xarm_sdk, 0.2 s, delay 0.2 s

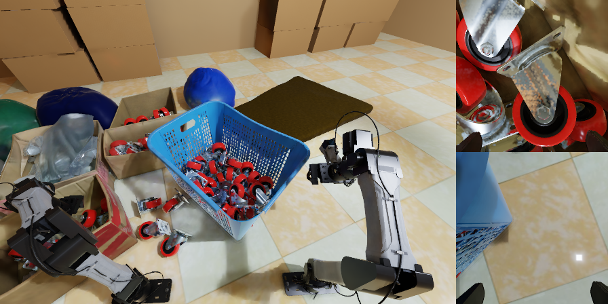R 279 -350 297, 46 2 -89, 1 -100 -2, 92. L 232 596 125, 16 9 -98, 99 5 16, 91. Camera -90 13 833, 68 -4 -73, -4 -100 1
right.set_servo_cartesian([279.2, -350.5, 297.4, -178.8, -27.6, 0.0])
right.set_gripper_position(849)
left.set_servo_cartesian([232.3, 595.8, 125.1, 170.7, -4.6, 93.8])
left.set_gripper_position(835)

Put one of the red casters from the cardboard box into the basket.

right.set_servo_cartesian([279.2, -350.5, 297.5, -178.8, -27.7, 0.1])
right.set_gripper_position(850)
left.set_servo_cartesian([245.9, 589.0, 82.9, 170.0, -0.5, 97.0])
left.set_gripper_position(847)
